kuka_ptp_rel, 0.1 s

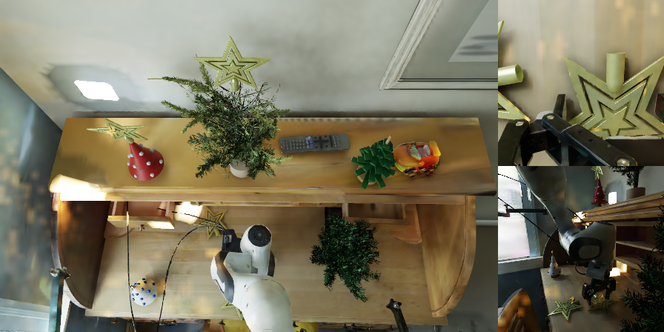R joints 4 34 11 -120 7 155 90, 552 180 2, -4 16 -99, 99 16 -1, 83. Camera 295 53 1413, 40 12 -91, 20 -98 -4

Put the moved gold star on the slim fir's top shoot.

PTP_REL {A1 0.20, A2 -0.03, A3 -0.16, A4 0.02, A5 0.19, A6 -0.01, A7 -0.11}
